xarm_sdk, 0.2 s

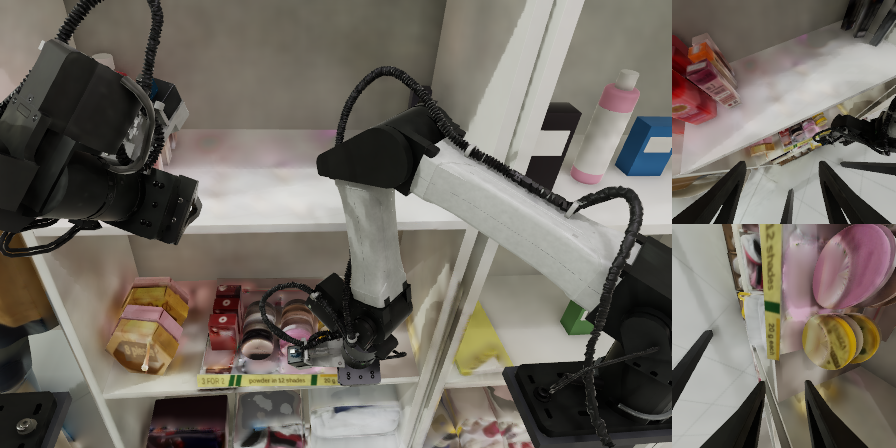R 284 -108 67, 41 -2 -91, 91 -1 41, 40. L 232 144 460, 75 -26 -60, -41 -90 -13, 73. Camera -230 13 769, 79 -11 -60, -10 -99 5
right.set_servo_cartesian([283.7, -108.4, 66.8, 156.0, 0.7, 89.1])
right.set_gripper_position(360)
left.set_servo_cartesian([232.3, 144.1, 459.6, -168.2, -52.0, -33.7])
left.set_gripper_position(657)

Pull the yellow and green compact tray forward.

right.set_servo_cartesian([280.6, -110.7, 60.2, 156.8, 0.7, 89.7])
right.set_gripper_position(352)
left.set_gripper_position(645)
